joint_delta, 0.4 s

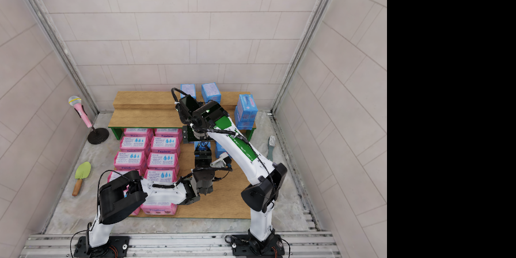R joints 40 109 125 -87 19 34, 340 -92 274, 44 -6 -90, -2 100 -7, 92. L joints -67 120 72 47 -70 88, 336 -94 200, 100 3 -1, 1 2 100, 72. Camera -105 -59 860, 64 0 -77, -1 -100 -1

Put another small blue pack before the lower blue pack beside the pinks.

R498476458559500474501 L496504506512486508458
